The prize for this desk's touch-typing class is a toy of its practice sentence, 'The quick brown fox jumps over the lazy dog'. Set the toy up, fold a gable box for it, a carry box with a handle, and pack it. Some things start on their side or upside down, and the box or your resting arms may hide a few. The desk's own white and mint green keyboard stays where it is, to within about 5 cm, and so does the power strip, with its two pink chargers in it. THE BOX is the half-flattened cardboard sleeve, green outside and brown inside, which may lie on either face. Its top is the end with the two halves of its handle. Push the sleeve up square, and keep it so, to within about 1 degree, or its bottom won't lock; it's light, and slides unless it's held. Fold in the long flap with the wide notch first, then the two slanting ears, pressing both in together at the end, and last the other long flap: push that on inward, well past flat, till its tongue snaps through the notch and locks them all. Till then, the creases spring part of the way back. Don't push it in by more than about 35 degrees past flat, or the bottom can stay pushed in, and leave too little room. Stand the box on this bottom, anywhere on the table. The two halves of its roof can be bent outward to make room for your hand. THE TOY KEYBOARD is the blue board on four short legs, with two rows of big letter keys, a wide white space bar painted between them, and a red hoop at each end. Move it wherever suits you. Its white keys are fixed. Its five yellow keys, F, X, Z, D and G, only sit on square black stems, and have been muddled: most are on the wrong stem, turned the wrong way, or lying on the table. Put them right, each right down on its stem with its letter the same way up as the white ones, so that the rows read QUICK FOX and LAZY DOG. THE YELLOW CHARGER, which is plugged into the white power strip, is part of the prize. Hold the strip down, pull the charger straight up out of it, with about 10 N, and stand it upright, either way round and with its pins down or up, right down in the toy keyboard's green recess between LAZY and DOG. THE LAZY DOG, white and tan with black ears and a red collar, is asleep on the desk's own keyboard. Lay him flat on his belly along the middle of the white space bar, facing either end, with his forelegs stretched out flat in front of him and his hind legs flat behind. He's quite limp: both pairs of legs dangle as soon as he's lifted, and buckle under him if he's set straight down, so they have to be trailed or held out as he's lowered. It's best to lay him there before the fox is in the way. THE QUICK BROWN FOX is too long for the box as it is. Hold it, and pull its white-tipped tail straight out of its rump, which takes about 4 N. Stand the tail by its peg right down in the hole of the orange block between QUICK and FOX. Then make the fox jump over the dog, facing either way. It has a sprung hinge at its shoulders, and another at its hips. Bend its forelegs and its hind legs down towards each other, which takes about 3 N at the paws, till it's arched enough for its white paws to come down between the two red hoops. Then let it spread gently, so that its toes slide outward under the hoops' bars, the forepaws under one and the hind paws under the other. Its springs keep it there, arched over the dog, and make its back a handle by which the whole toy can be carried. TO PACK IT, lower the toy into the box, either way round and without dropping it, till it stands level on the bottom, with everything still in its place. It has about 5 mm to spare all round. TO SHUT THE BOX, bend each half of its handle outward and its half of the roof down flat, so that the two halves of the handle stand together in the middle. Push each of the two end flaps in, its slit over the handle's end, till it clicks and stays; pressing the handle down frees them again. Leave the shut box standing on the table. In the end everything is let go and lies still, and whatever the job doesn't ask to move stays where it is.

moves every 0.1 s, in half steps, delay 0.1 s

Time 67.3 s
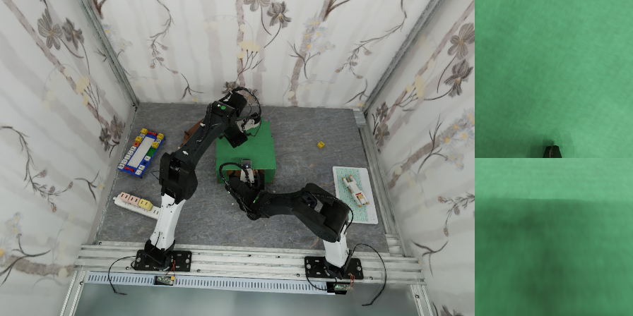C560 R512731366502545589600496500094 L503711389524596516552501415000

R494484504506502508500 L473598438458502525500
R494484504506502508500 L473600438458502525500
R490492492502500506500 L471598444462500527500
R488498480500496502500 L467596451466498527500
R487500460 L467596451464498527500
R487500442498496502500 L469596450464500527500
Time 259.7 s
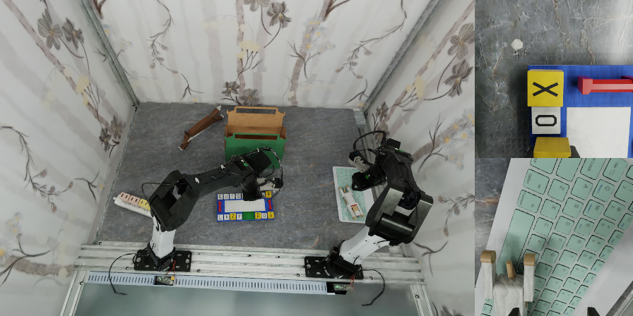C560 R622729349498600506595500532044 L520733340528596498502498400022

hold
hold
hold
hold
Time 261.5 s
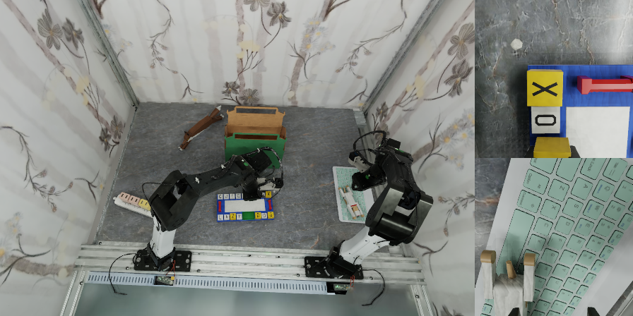C560 R622729349498600506595500532044 L521733341528596498502498400022

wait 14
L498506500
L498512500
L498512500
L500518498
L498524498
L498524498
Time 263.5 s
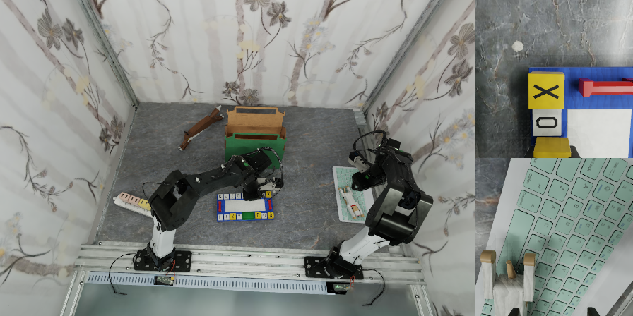C560 R622729349498600506595500532044 L521733341529596499502498400022

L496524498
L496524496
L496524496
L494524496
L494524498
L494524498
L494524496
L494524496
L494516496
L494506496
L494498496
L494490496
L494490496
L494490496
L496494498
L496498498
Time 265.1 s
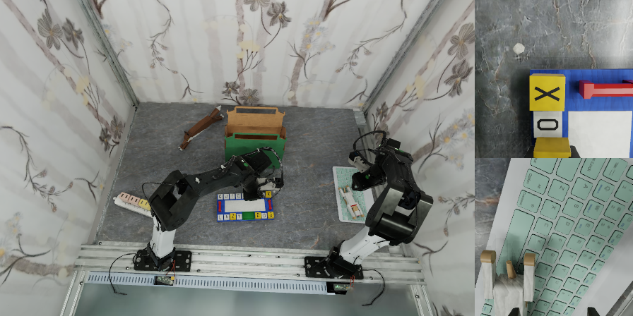C560 R622729349498600506595500532044 L521733341529596499502498400022

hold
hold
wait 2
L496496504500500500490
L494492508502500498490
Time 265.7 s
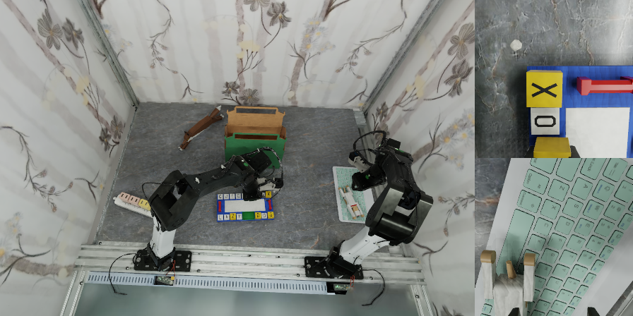C560 R622729349498600506595500532044 L521733340528596498502497400022

L496494508
L498494506
L498494506
L498494506
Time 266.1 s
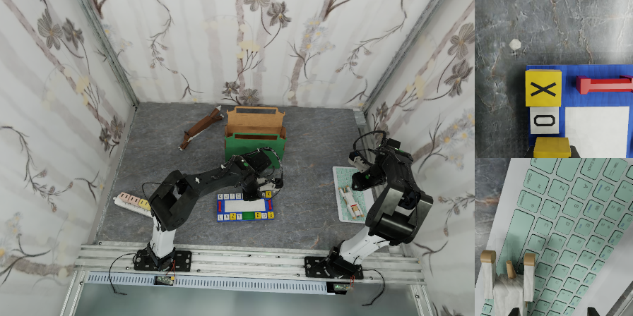C560 R622729349498600506595500532044 L521733340528596498502497400022

L498494506
L498494506
L500494504
L502494502
L502494500
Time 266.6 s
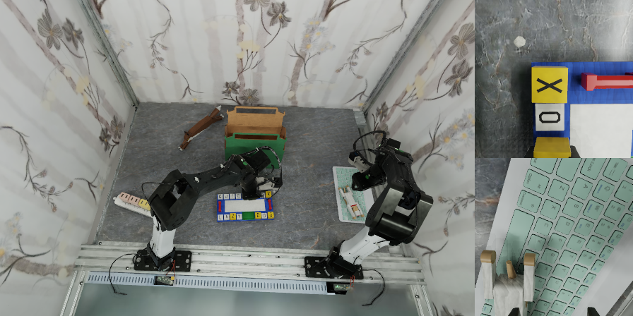C560 R622729349498600506595500532044 L520733341528596498502498400022

L502494498
L504494498
L504494498
L502494498
L502494498
L504494498
L502494498
L502494498
L504494498
L504494498
L502494500
L504494498
L504494498
L502494498
L502494498
L504494498
L504500500502498496490
L504506500
L504512500502498494490
L504512500
L504508498
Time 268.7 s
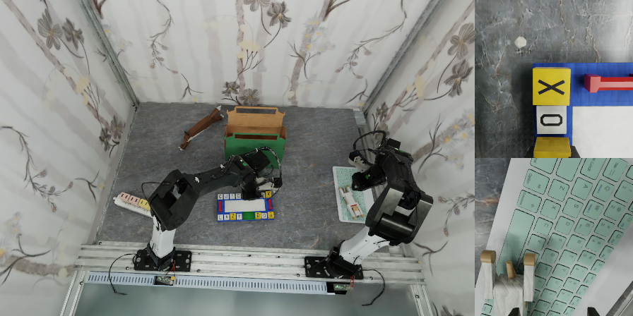C560 R622729349498600506595500532044 L520735342529596499502498400022

L504502498
L504500498
L504498498
L504498498
L504498498
L504498498
L504500498
L504498498
L504498498
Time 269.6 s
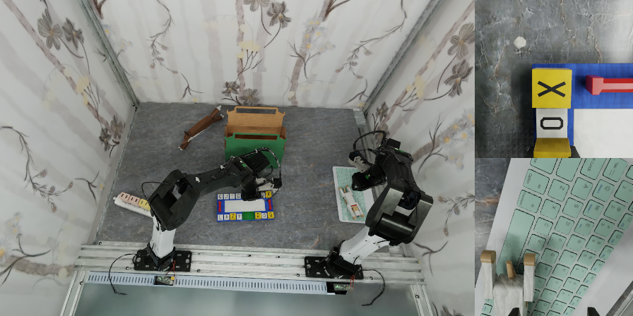C560 R622729349498600506595500532044 L520735342530595499502499400022

L504498498
L504498498
L504498498
L502498498
L502496498
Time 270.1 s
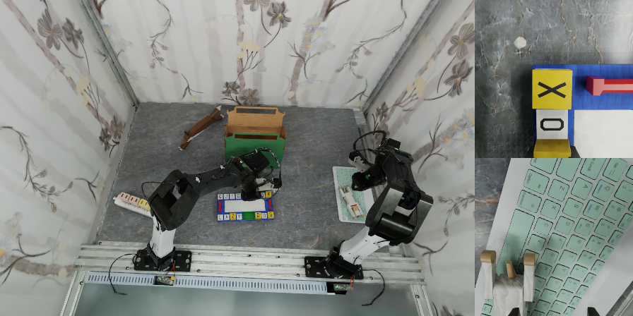C560 R622729349498600506595500532044 L520736342530595500503499400022

L502496498
L502496498
L502496498
L502496498
L502496498
L502498498
hold
L502496498
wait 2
R486486478500504500500 L502496498498500500514
R471472454498508500500 L502494498498502500512
R465464443498510500500 L500494498498502500510
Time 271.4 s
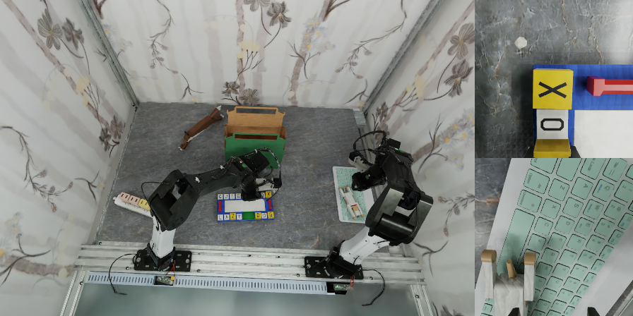C560 R622728348498600507595500531044 L520736341531595499503498400028

R463478439496512500500 L500494500
R463502441494512500500 L498494500
R473516454492510502500 L498476502
R486514472492506502500 L498460502
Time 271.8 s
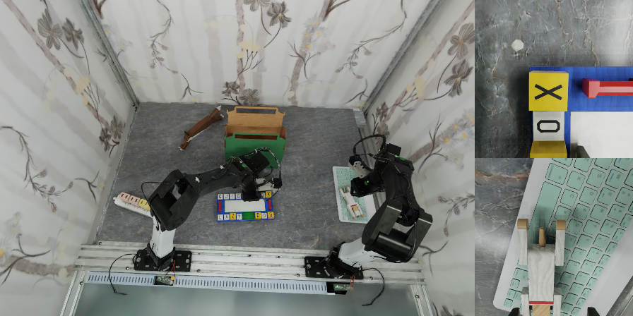C560 R616724340498600508596500527044 L521736341531595498503497400033

R498506490 L498448502
R500504494 L502442506
R500504494 L500448504
R500504494 L498460502
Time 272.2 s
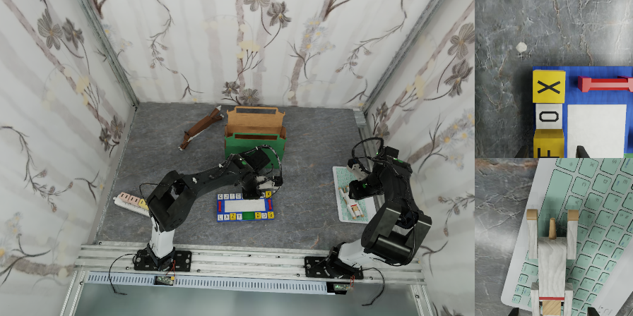C560 R615725338498600507597501526044 L521730341531595498503497400033

R500504494 L496466500
R500504494 L496468500
R498504494 L498464502
R498504494 L500462504
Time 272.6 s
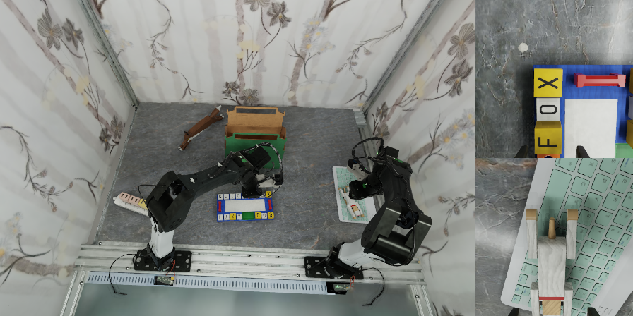C560 R616725338498600506597500525044 L520727341530595498503497400033

R498504494 L500466504
R498504496 L500474504
R498504496 L498480504
R498504496 L500482504
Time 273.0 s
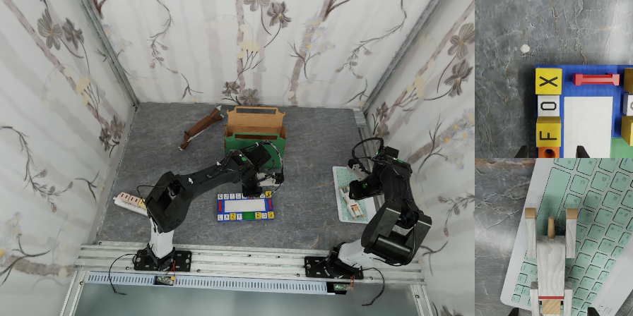C560 R616725338498600506597500525044 L520725341530595498503497400033

R498504496 L500482504
R498504496 L502482506
R498502496 L502482506
L502482506
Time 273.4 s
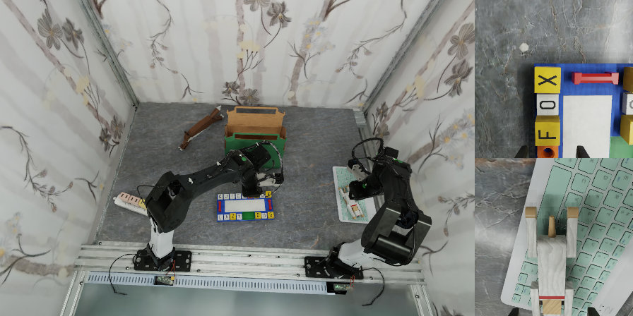C560 R616725337498600506597500525044 L520725341530595497503496400033

L502482506
L502482506
L502484504
L498490502
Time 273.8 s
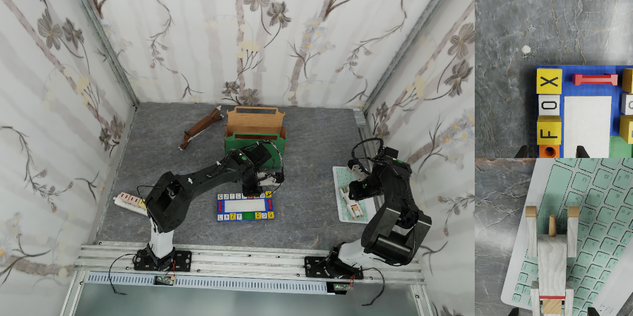C560 R616725337498600505597500525044 L521724341531595498503497400033

L496496502
hold
hold
hold
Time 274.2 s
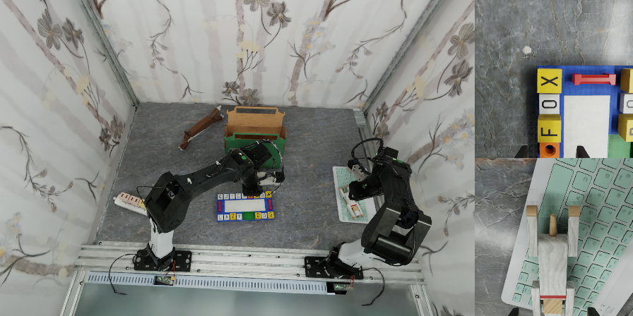C560 R615725337498600505597501525044 L521723341531595498503497400033

R498520502
R498536504
R500536506
R506534514
R508532518506502496500
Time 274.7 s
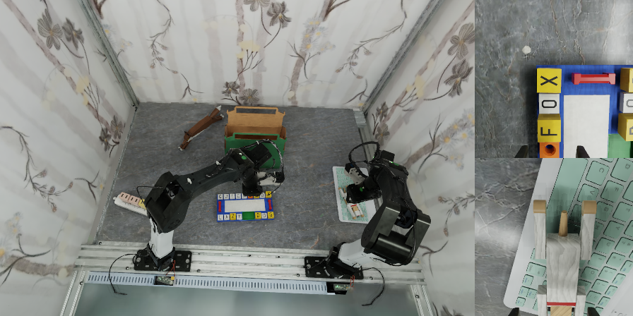C560 R614729335497600503597502525044 L521723341531595498502497400033

R506536516
R506530516
R508526518
R508524518
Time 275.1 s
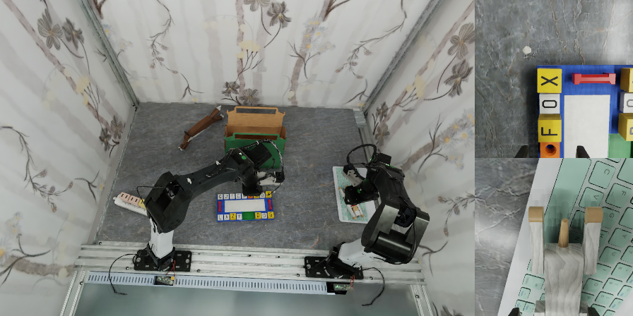C560 R614733336498600504597501525044 L521723341531595498502497400033

R506526514
R506526512
R506524512
R506518512
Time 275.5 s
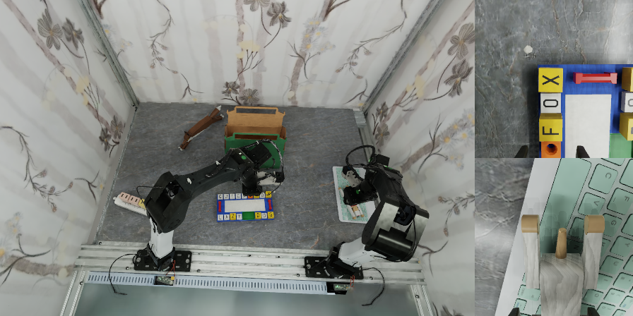C560 R614736336498600505597500525044 L520723341530595498502497400033

R506512512
R506510510
R504510508
R504510508
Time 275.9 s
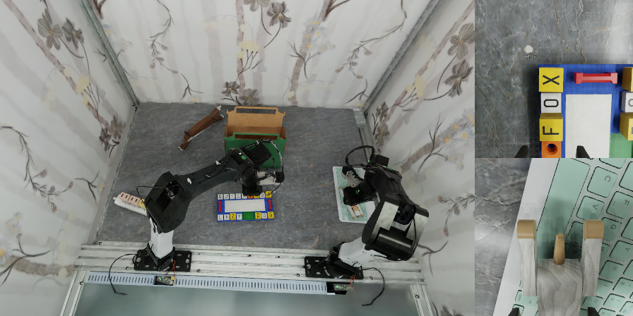C560 R614737337499600505597500525044 L520723341530595498502498400033

R504510508
R504508508
R504508508
R504508508
R504508508
R504508508
R504506508
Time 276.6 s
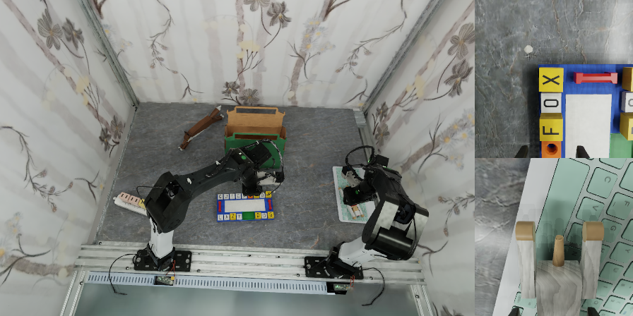C560 R615737337499600505597500525044 L520723341530595498502498400033

R504504506
R502500504
R502500504
hold
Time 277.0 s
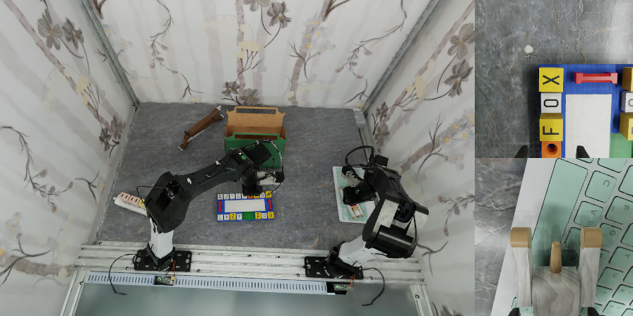C560 R615738337499600505597500525044 L520723341530595498502498400033

hold
R502498502500500500460
R502498502500500500460
R500498502500500500476
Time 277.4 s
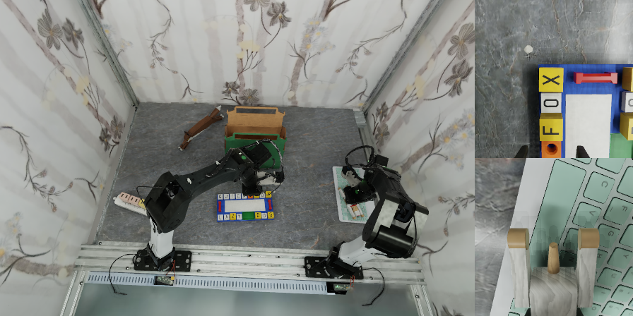C560 R615738338499600506597500525025 L520723341530595498502498400033

R500498500500500500476
R500498500500500500476
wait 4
R500468500 L496492500498490488513
R500438500 L490484502496480476513
R500408502 L486480502493474464508
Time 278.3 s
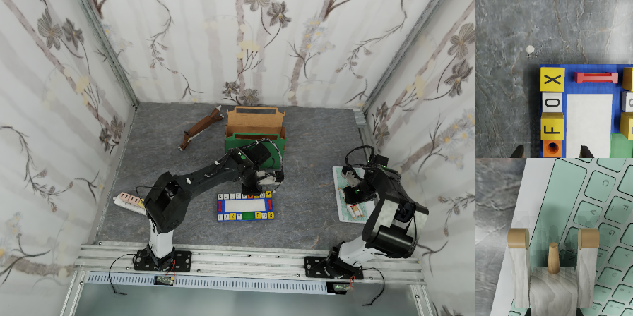C560 R615737337498600505597500525025 L520722342532595499504498400042

R502392504 L490480500489470458500
R498418496 L500482500489472454500
R494452488 L506484500489474450500
R466470487510502508490 L508482502489478448500
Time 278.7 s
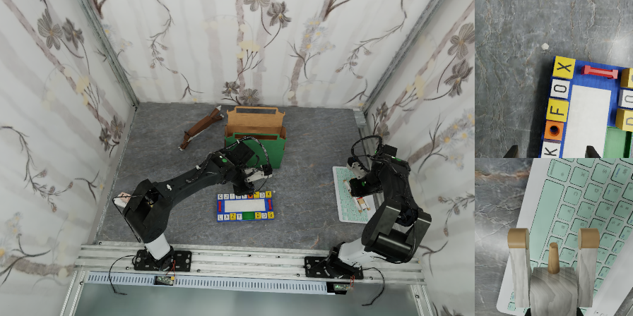C560 R616725340500600507597499525025 L514718342548588504519494402046

R440466497526502512490 L508476504489480446500
R418458507540502517490 L508470506489482444500
R410456517548500523490 L508468504489484442500
R412460525548498527490 L506466502489486442500
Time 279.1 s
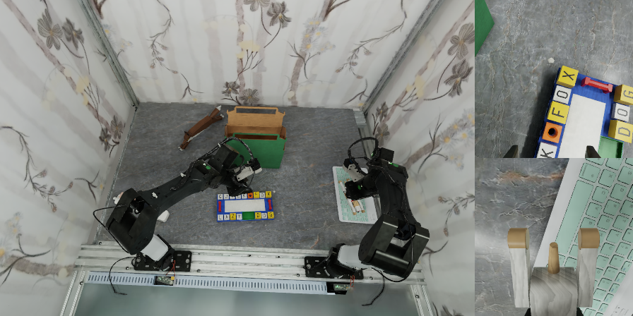C560 R607721337495599516597501525025 L511716343565575508530485406046

R412462529548496531490 L504462502489490440500
R410460531547490533490 L502458502491494440500
R410456531547488535490 L500454502493496438500
R411454533545484537490 L498450502493500438500
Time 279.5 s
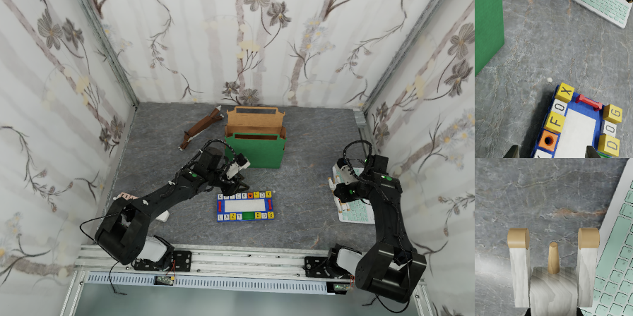C560 R595717338482592534596508528025 L508712344581557512533472410046

R408452531545482539490 L496448500495504438500
R408450531543480541490 L492440500497508438500
R408448529543478543490 L488438496501512438500
R408444529541476543490 L480432494503516438500
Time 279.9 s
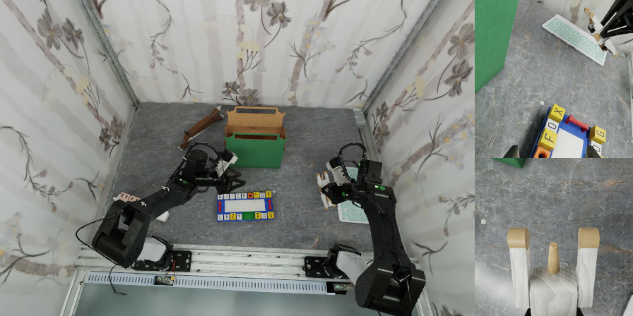C560 R582714340464581546591519537025 L505707347593534514528460413046

R408442529539474543490 L474432492505520440500
R408440527537472543490 L486434492507524448500
R410438527535470545490 L500432488513524456500
R410436525535468545490 L508448480514520470500
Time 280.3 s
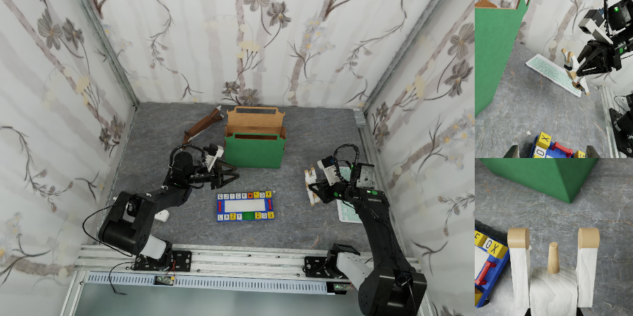C560 R569710343445567550581530550025 L501699349599508511513454412046

R408436523533468545490 L506466480512514482500
R408438521531466546490 L502482482508510490500
R408436519529464544490 L502498488504508494500
R410432519529464544490 L502506490500506498500
